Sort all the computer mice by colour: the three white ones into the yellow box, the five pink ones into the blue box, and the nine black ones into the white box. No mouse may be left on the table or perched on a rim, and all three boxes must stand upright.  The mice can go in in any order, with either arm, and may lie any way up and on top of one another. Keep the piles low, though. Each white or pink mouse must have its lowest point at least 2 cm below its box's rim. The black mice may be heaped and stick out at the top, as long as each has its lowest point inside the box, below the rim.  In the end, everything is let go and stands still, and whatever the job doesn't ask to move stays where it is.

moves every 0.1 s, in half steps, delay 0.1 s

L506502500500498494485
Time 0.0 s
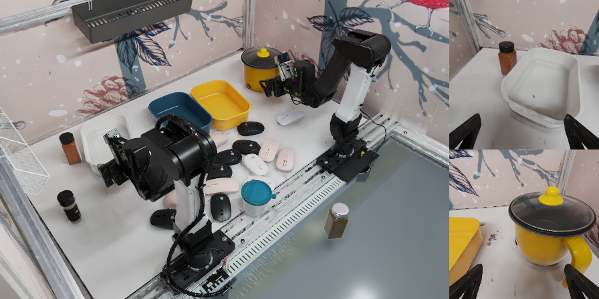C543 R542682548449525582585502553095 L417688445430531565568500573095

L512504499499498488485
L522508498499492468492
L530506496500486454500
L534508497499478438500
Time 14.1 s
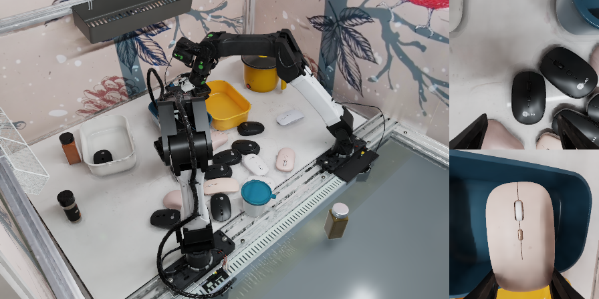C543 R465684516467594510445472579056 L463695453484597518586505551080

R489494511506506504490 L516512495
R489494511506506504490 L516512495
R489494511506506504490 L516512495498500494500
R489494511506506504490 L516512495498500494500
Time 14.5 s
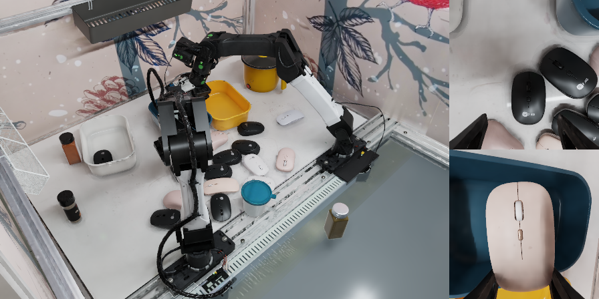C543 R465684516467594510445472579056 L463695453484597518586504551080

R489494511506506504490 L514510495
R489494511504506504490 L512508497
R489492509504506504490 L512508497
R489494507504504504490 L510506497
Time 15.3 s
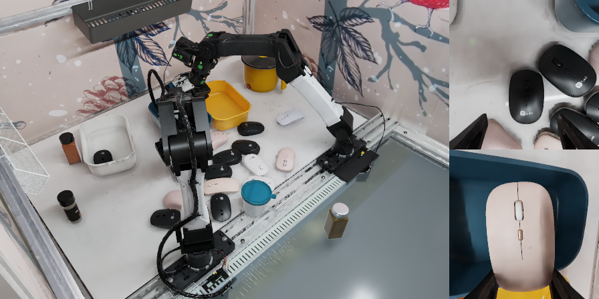C543 R464684517467593513447470579055 L464695453486597518586503551080

R492496505 L506506496
R492496505 L506506496
R494496504 L506506496
R494496504 L506504496
R494496504 L506504496
R494496504 L506504498
R494496504 L506504498
R494496504 L506504498
R494496504 L504504498
R494496504 L504504498
R494496504 L504504498
R494496504 L504504498
R496496502 L504504498
R494496502 L504504498
R496496502 L504504498
R496496502
R496496502
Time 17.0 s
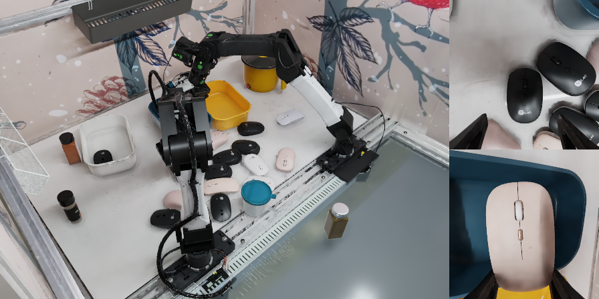C543 R464684517466593513447470579055 L465696453487598517586503551080

R496496502
R496498504
R494522506495500488490 L499522510502500500500
R493544508490502471490 L500544520506502502500
R502576504490502469490 L501568518
R535606493489502465490 L499580516
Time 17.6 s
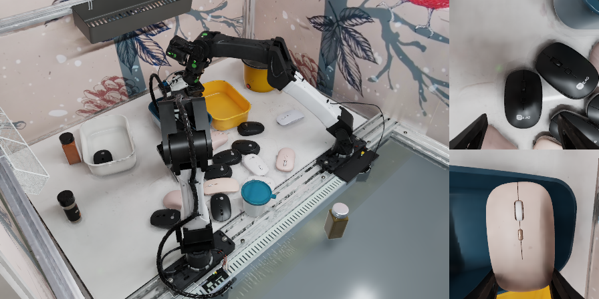C543 R456686520466593513448469580055 L465701453487597518586502551080

R559598485489500467490 L495568516
R528554496495500488490 L495552518506500502500
R502520504 L495534512504500500500
R489492507503500510490 L498524500500500500500
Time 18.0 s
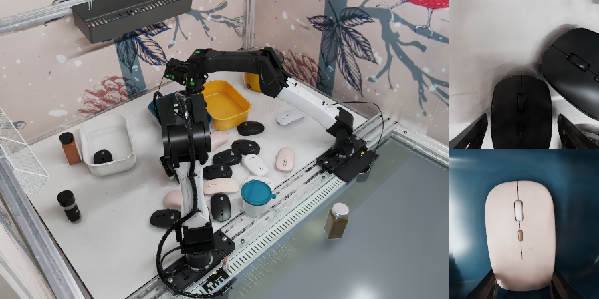C543 R463703517482598507444484581056 L465711453487597518586502551080

R497488508504500506514 L498516498498500500466
R504488506502500502508 L498516496498500500466
R504486506502500502505 L496516494496500500482
R508484505 L498516494496500500487
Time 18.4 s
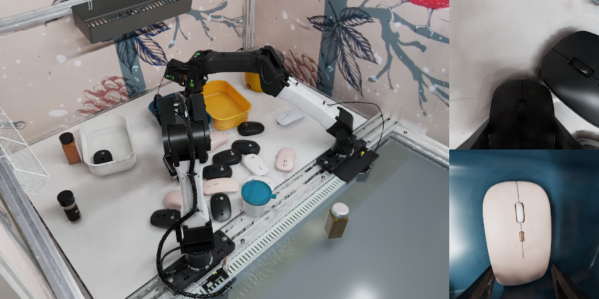C543 R462704518480598508444482581063 L465711454486597519586502551060

R508456505502500504500 L498514494496500500487
R510426503503500508500 L498516494496500500487
R529382484506492506500 L496482496
R551346464508484505500 L492450499500500500490
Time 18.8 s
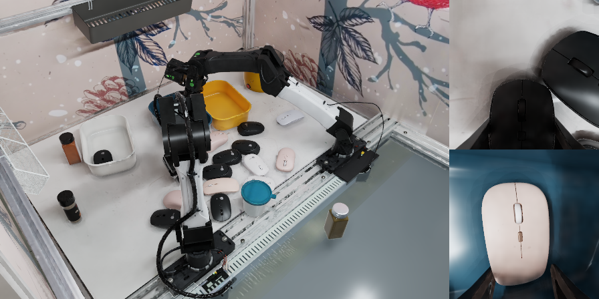C543 R462701518478597508444481581063 L465711454486597519586502551060

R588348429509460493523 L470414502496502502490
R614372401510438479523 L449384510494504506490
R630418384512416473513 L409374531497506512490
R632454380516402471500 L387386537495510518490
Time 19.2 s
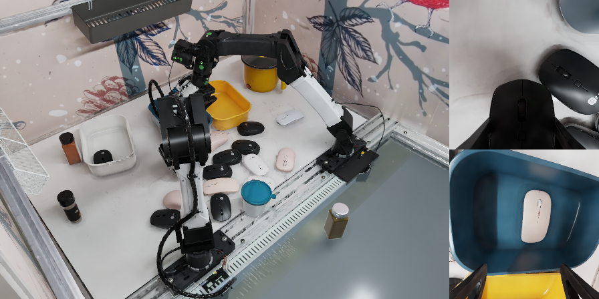C543 R474679504478597508427478565085 L459697459485596521586502551057

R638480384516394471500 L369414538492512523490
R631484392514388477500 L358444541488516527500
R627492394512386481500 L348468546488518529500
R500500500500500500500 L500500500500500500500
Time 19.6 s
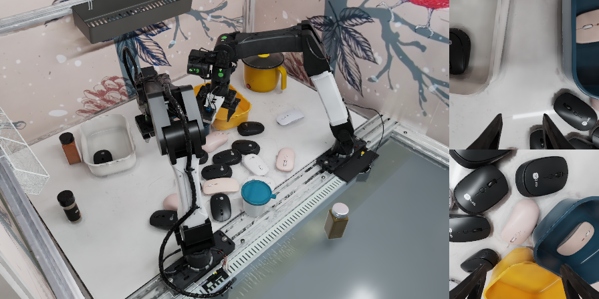C543 R495678484489599505402489517086 L438684468475594524587511549047

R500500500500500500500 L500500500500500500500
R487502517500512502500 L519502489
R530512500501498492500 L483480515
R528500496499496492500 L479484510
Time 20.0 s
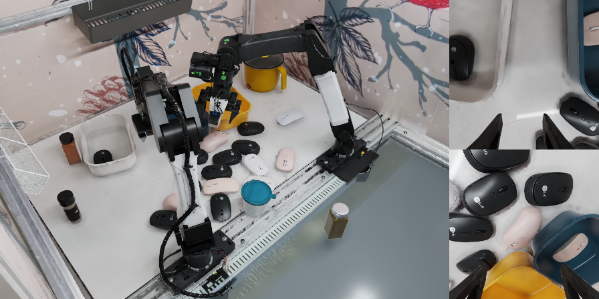C543 R492679484487599505403486518086 L440685468476594523587510548047

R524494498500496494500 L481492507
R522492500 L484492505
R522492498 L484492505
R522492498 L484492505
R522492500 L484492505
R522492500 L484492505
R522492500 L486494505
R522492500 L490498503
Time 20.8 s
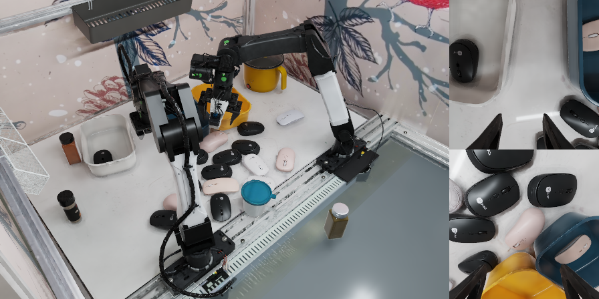C543 R492679484487599505403486518086 L439684468475594524587510549047

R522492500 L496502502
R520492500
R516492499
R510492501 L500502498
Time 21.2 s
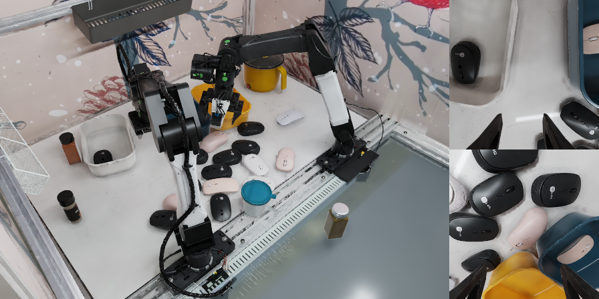C543 R494679484489599505402488517086 L438684469475594524587510549047

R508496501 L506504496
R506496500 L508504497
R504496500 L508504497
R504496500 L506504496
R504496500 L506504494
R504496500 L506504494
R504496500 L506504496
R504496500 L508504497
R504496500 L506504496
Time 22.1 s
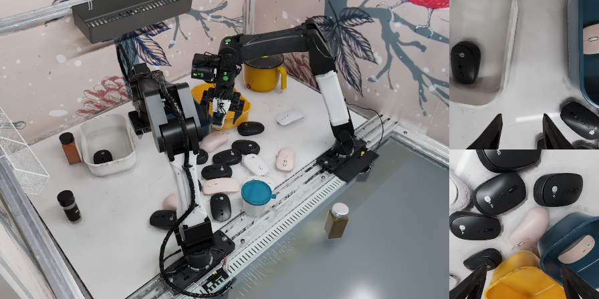C543 R494679484489599505402488517086 L438684469475594524587510549047

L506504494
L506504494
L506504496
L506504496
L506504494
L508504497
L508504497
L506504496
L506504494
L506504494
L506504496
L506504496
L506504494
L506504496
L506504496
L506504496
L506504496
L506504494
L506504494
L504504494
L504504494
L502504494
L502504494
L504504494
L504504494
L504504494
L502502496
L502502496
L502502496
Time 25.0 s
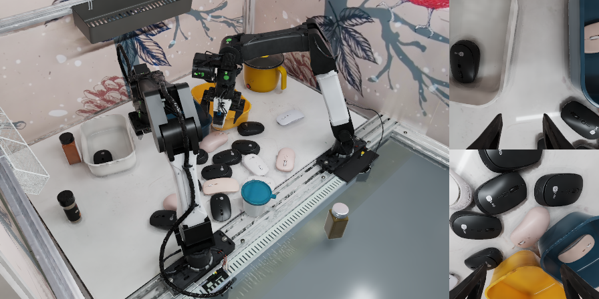C543 R495678484489599505402488517086 L438684468476594524587510549047

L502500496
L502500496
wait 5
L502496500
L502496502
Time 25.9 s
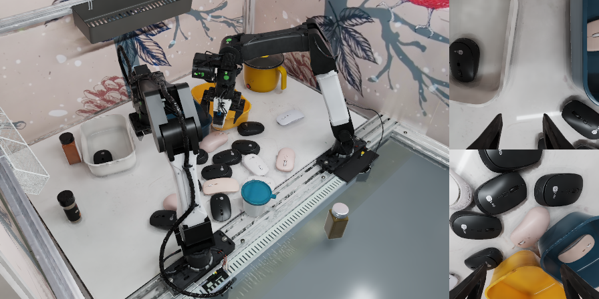C543 R495678484489599505402488517086 L439685468475594523587511549047

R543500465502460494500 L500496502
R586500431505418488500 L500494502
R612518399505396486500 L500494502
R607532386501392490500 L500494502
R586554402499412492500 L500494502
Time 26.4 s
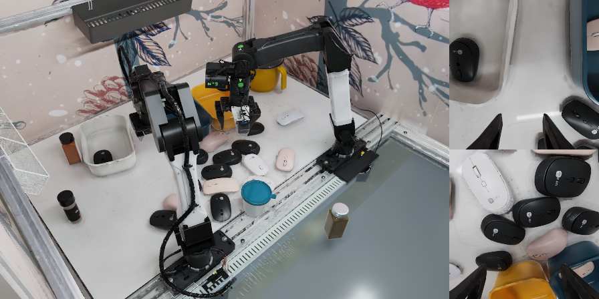C543 R513680471495600504403496474086 L439685468475594523587511549047

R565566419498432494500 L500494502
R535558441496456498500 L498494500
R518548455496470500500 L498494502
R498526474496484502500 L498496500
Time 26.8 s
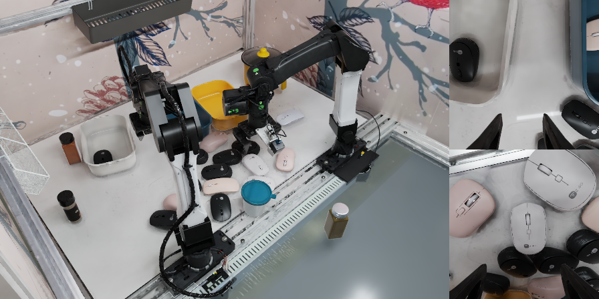C543 R524689462501600504414503449086 L439685468475594523587511549047

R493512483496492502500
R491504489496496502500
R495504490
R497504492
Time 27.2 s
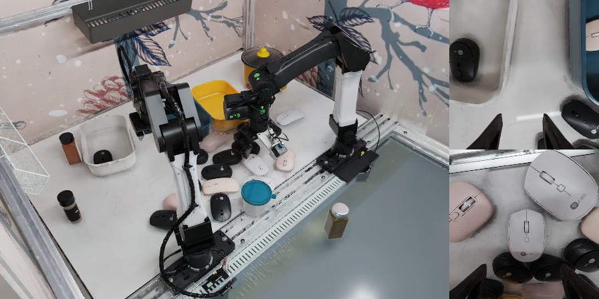C543 R524691461499600503417501445086 L439685468475594523587511549047

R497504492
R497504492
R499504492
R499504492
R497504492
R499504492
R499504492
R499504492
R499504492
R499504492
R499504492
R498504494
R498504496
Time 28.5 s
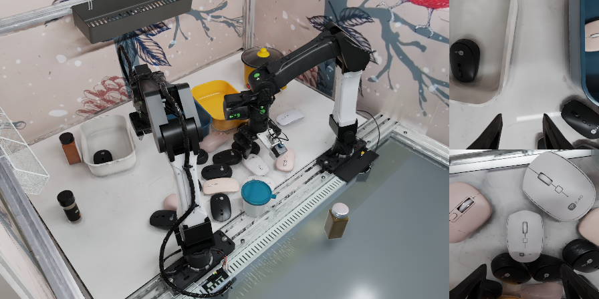C543 R524691460499600502417500444086 L439684468475594524587511549047

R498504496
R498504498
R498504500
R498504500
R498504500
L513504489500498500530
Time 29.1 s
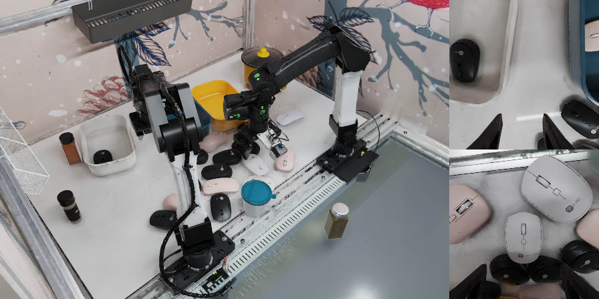C543 R524691459499600502417500444086 L439684468475594524587511549047

R498504500 L526508476500498500530
R498504500 L557520444504490504515
L580526424507482509500
L598532407513474513500
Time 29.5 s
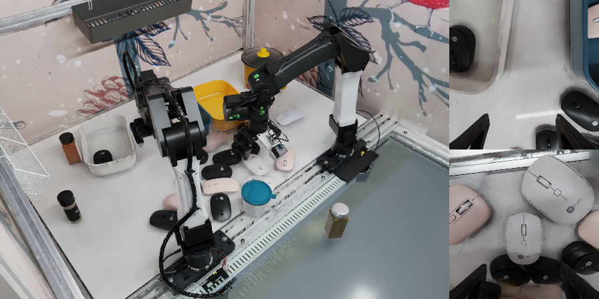C543 R524692459500600502417501444086 L448688459475594522586512550076

L596530407519466516500
L579526418519464516500
L564522429517464515500
L538514453513470511500
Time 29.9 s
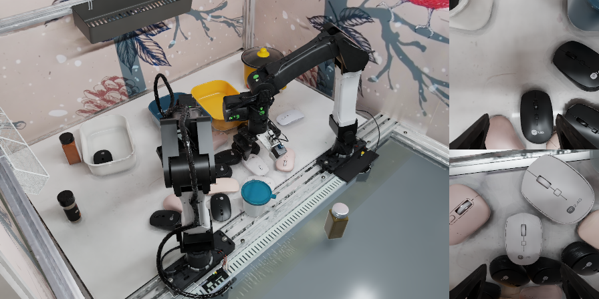C543 R524692459500600502417501444086 L466694443467591526581513557076

L519510467509474509500
L501504482506480506500
L493504489502484506500
L492502493500490506500
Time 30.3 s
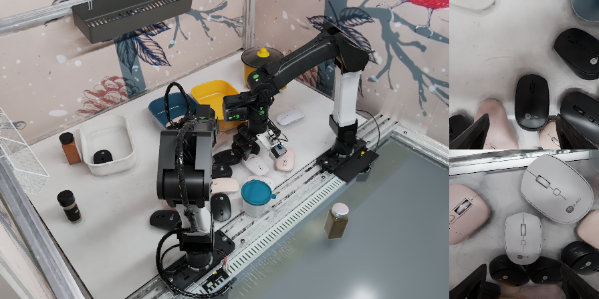C543 R524691459500600502417501444086 L470695440463589527576512564076

L491502493498494506500
L492504493496496506500
L492504493496496506500
L494504494496496506500
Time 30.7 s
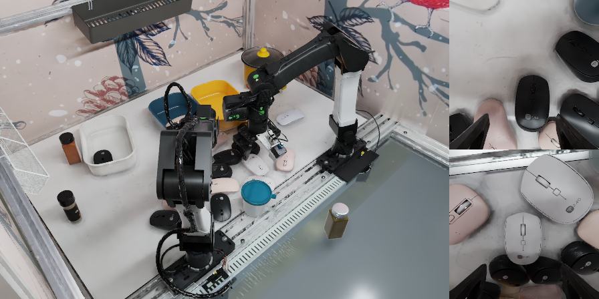C543 R524691459500600502417501444086 L469695439462589527574511566076

L494504494496498504500
L494504494496498504500
L494504494496498504500
L494504494496498504500
L494504494496498504500
L494504494496498504500
L494504494496498504500
L494504494496498504500
L494504494496498504500
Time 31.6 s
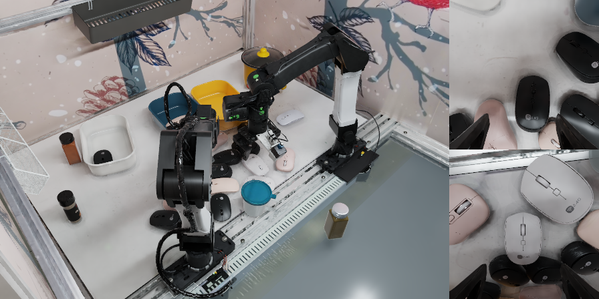C543 R524691459500600502417501444086 L469694440462588527574512567076

L496506496
L498506496
L498506496
L500506496
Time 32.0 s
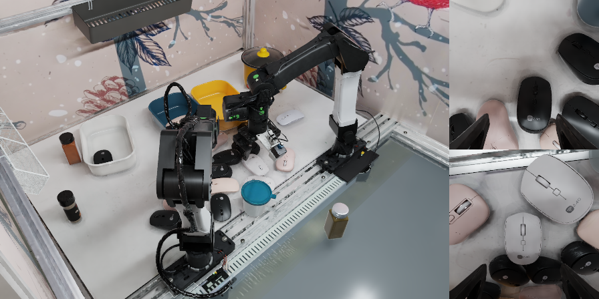C543 R524691459500600502417501444086 L469694439460588527573513567076

L500504496
R492524501500498504500 L501526516502502500500
R482548503498494506500 L501546536508504501500
R486574503500494504500 L498568546508504501500
R494588506 L496572552510504501500
R496576504 L496558552512506499500
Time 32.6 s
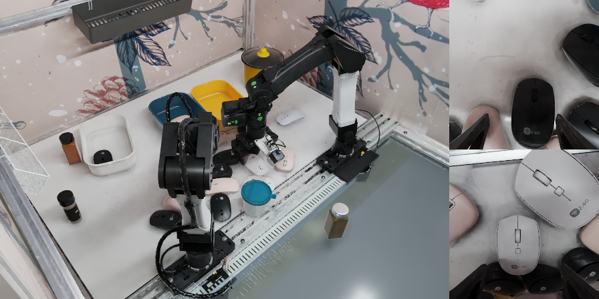C543 R522698459499600501418500443086 L469703441460588525573514567076

R494558506 L496544548512504499500
R500536506500500504500 L496528528506504498500
R509526509500500500500 L497522508498504498500
R513518509500500498460 L496518498496502500469
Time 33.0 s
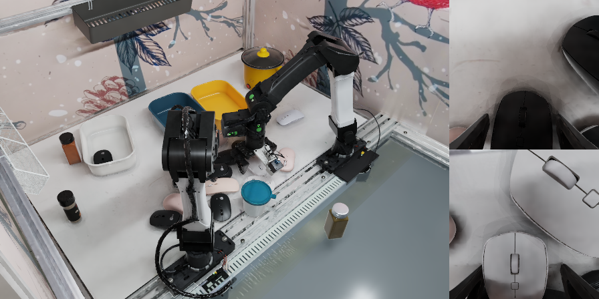C543 R522707459498600501419499442086 L468711445460587528574513566076

R513516507500500496460 L498516498494502498469
R511512507500498496478 L498516496494502500483
R509512507500498496487 L498516496494502498486
R509512507500500496487 L498516496494502498486
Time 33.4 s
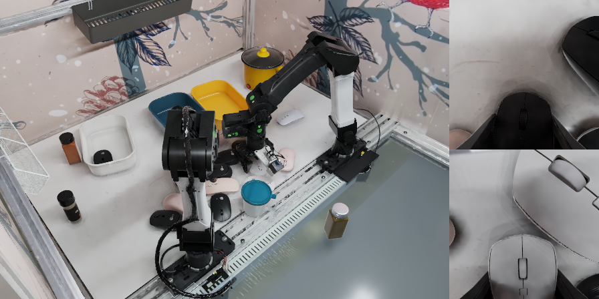C543 R523707459498600501419499442060 L468711445460587528574513566059

R509512507500500496487 L498516496494502498486
R507478509500500500490 L494480500496502498490
R505446510 L492446505498502498490
R510398525500510498490 L465408515496504500490
R511356537500522496490 L441378531496510502490
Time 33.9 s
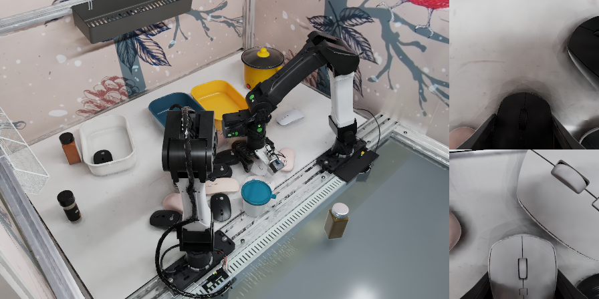C543 R522703459499600502419500442060 L466707445460588525574515566059

R510334557498540496490 L407376559498514504490
R515336567499554492490 L390392570495522508490
R518350578497568490490 L379418581493528509490
R518358582495576492490 L372438590493534509490
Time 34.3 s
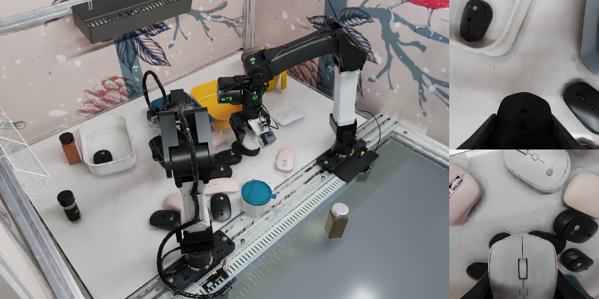C543 R516677468494600501408495461060 L447688456456585527573517566059

R507368593492584501490 L368456598495536512490
R492380602489588511490 L363462604497538514490
R481412617487592509490 L361472609501538514490
R472440628486592505490 L358476615505536516490
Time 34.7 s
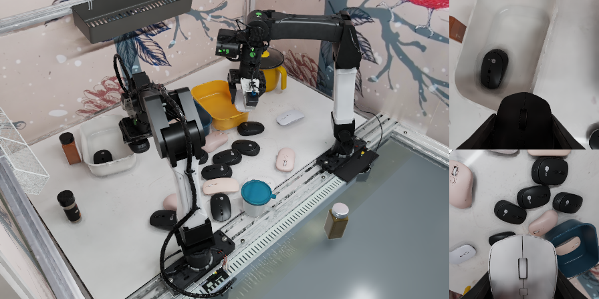C543 R511655486485599503401485504060 L423686469455585527579524556059

R459482639482592501490 L354484617507534517490
R452514645482592503490 L354488617509532517490
R455554633480588500490 L369494608509528515490
R458580621480584500490 L384498595509524513490
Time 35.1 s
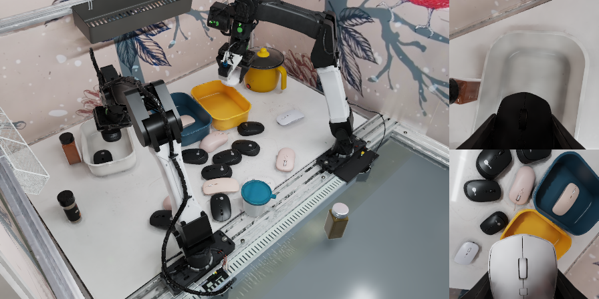C543 R502654508485599505412485545060 L402688482453583531583529548059

R460604603478578498490 L422496570507520509490
R454616595480574496490 L450492550506516504490
R456610579482562497490 L478486530506512502490
R461598567486552497490 L490480521506510502490
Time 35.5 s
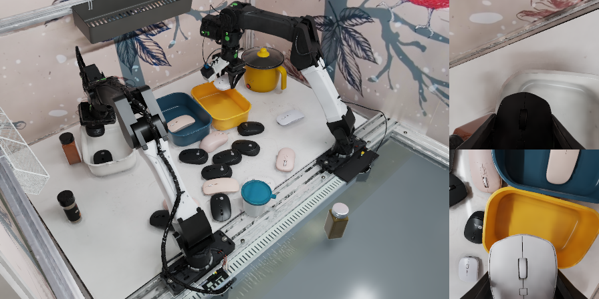C543 R496672526494600500435496576060 L388691491452581534584532543059

R470564546490536501490 L495480516508508501490
R482538531494526506490 L495480516508506501490
R489512517495516508490 L495478518508506501490
R491500509497512508490 L493478515508506503490
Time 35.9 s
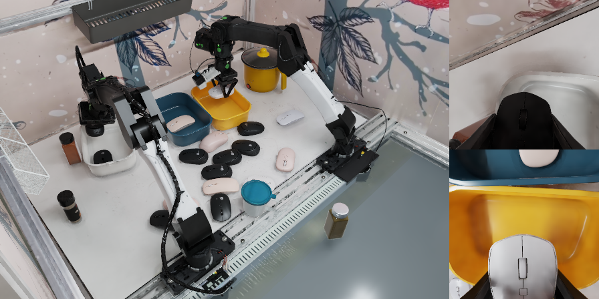C543 R492684534496600497449501586060 L388692491452581534585532541059

R496500506498508506490 L493478517510506503490
R498500504498506504490 L493480517510504503490
R498500504496504504490 L493480517510504503490
R500500504496504504490 L493480517510504503490
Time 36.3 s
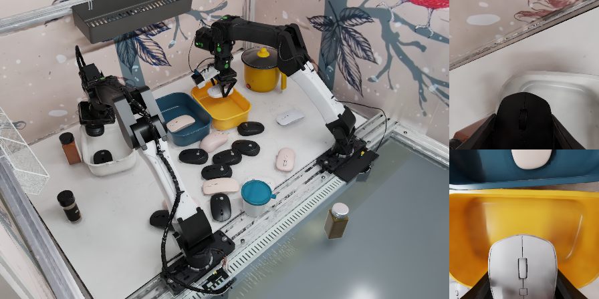C543 R491684534495600497450500587060 L388691492453581534585533541059

R500500504496504504490 L493480517510504503490
R500500504496504504490 L493480517510504503490
R500500504496504504490 L493480517510504501490
R500500504496504504490 L491480517510504503490
L491480515508504503490
L491484511506502502490
L491486509506502502490
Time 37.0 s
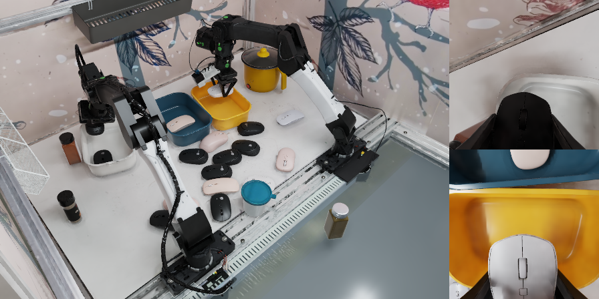C543 R492684535494600496451501587060 L388690493453580536586532541059

L493490508
L493492508
L493492508
L493492508
L493492508
L493492508
L493492508
L493492508
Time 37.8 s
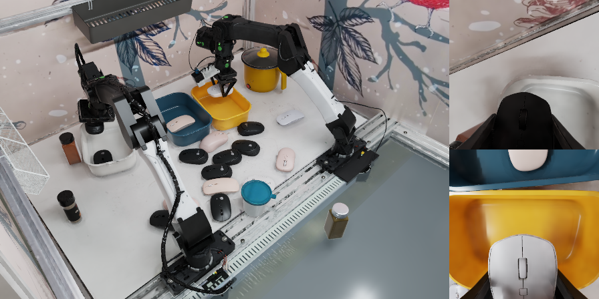C543 R491684535493600495452501588060 L388690493453580537586532541059

L494494506
L498496506
hold
hold
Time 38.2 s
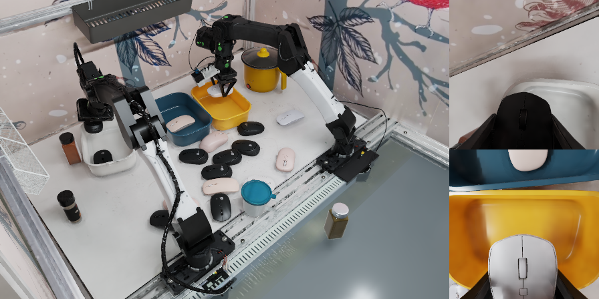C543 R491684535494600495452501588060 L387689493453579538586532541059

hold
R500526502
R498550502
R498574504 L498522502
R489576507506500506490 L496546502502498500490
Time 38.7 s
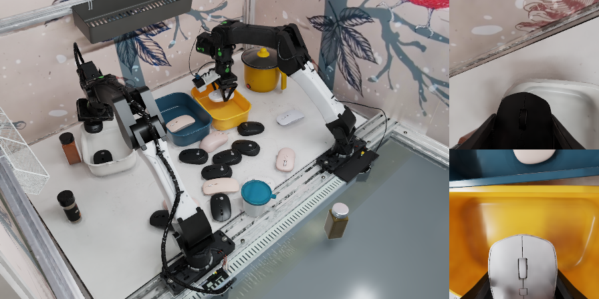C543 R493693533498600493452506588060 L387689494452579538586532541059

R483562513507500511490 L496576500
R479544514509500513490 L500602494
R476516518509500513490 L500598494
R481506515507500511490 L500578496
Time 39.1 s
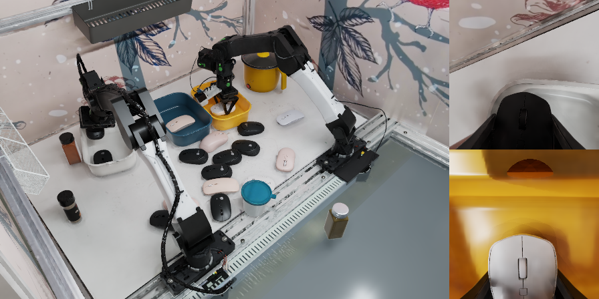C543 R493705533497600493452505588060 L387701494453580538586532541059

R487498511505500508514 L498546498
R493496508504500504508 L498528498
R496494506504500502505 L500518496500498500514
R498492504 L503516492498498500508
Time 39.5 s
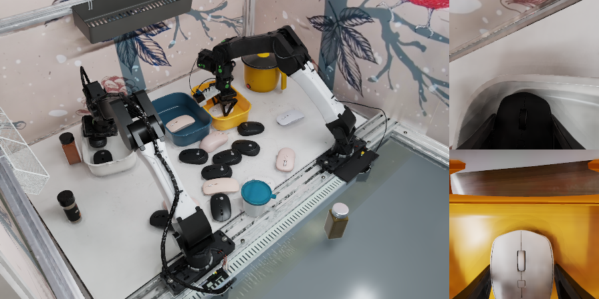C543 R492705534494600494452503588069 L387706494452579539585532541060

R500492504 L505518490496498498505
R500492504 L505520488
R500492504 L507520487494498496500
R502492504 L507520487494498496500
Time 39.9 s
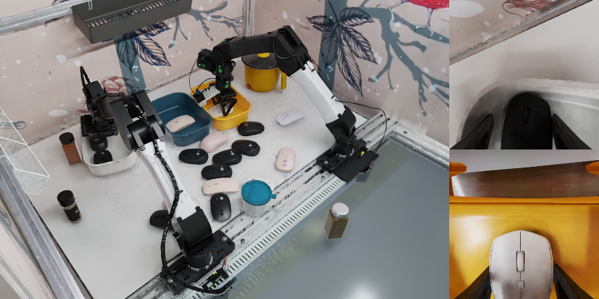C543 R491705534494600494452502588067 L386705495451578540585532541067

R502492506 L505520486494498496500
R502468504 L507520487494498498500
R500444504504500502500 L507520487494498498500
R513396483 L511490487496498498500
R525354464502502502500 L515460487498498498500
R540350421503506508513 L554428472499490492500
R545360387505508518513 L592394459499482486500
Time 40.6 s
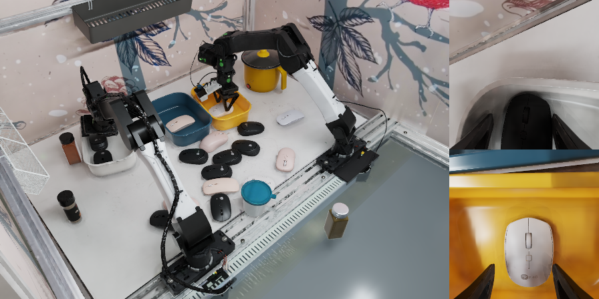C543 R494696532495600494453503588070 L387705494452578539585532542067

R558408352500510522507 L633374446505468482509
R552446344498514526500 L663378447510458479509
R546474349496520530500 L679420438510446473506
R538482353495524534500 L678458426509436469500
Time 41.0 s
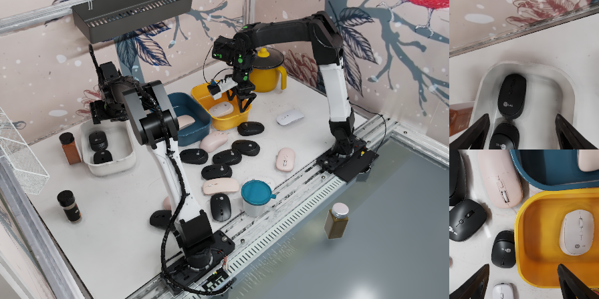C543 R507683508490599493455501590079 L405685491453579539582523553075

R532480354493526538500 L675492416507428466500
R530478354491526541500 L671502413509422469500
R530484354489528541500 L669510413510420471500
R532490352487530539500 L668516409510418475500
